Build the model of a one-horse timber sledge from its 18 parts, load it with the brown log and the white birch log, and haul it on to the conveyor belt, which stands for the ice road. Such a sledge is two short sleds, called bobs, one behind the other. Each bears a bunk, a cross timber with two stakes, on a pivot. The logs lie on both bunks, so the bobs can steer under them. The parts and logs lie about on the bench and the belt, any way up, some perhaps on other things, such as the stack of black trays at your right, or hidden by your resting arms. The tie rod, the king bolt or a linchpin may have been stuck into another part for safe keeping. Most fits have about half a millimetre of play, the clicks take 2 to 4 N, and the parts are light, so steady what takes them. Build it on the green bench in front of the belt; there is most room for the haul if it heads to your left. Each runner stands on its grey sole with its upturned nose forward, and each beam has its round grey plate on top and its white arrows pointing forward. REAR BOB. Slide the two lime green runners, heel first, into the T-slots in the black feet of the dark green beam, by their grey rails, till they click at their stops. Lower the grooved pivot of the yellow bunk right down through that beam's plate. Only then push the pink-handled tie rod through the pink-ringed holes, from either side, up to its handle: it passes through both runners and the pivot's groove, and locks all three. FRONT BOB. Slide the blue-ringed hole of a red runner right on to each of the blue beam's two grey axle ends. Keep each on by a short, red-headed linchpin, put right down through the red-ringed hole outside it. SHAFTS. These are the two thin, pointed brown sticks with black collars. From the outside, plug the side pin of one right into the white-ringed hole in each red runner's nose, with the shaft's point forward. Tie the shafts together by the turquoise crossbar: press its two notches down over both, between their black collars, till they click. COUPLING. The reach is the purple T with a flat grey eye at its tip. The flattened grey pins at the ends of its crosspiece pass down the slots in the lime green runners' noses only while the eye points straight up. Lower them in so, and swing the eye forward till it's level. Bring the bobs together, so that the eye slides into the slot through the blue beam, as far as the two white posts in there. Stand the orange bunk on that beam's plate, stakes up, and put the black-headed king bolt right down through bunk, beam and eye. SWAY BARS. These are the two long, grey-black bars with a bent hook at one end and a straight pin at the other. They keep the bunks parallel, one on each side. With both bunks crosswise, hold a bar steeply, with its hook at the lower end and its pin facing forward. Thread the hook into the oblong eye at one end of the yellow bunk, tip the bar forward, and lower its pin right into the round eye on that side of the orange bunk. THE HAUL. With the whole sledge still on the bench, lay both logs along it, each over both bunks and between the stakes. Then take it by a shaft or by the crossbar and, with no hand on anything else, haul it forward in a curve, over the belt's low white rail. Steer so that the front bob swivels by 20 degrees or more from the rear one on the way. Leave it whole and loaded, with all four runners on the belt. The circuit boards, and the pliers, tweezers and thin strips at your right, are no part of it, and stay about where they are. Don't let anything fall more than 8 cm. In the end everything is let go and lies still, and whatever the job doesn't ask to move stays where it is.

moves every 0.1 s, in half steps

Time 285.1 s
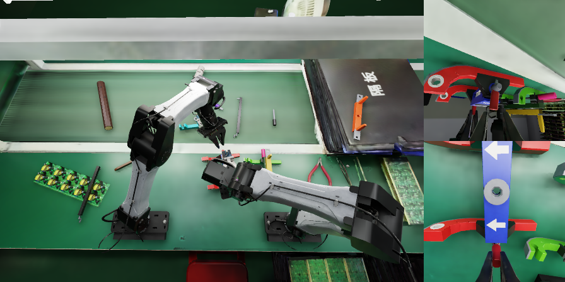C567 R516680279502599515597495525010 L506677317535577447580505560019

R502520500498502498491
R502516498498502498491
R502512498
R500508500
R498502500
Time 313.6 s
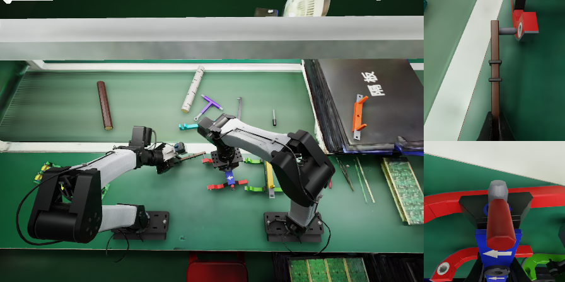C567 R513685295512597477597494525026 L466691308561578516527499404008

L503502488
L501502488
L500500490
L500496490500500498492
L501498488
L503498486
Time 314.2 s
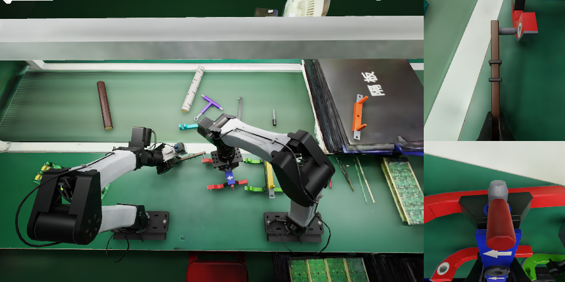C567 R513685295512597477597494525026 L466691308561577518527500404008

L503500484
L503502482
L503502482
L503502482494502498492
L503502484494502498492
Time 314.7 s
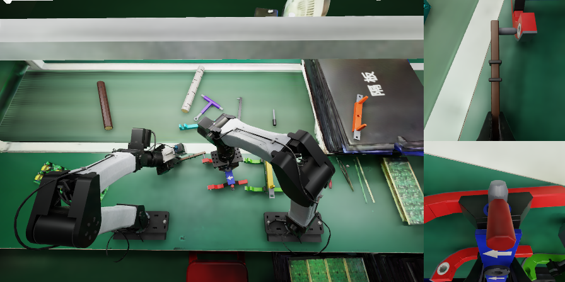C567 R513685295512597477597494525026 L466691308561577519528502404008

L503502484494502498492
L503502484494502498492
L503502484494502498492
L503502484494502498492
L503502484494502498492
L503502484494502498492
L503502486494502498492
L501502486494500498492
L502502490
L500502492
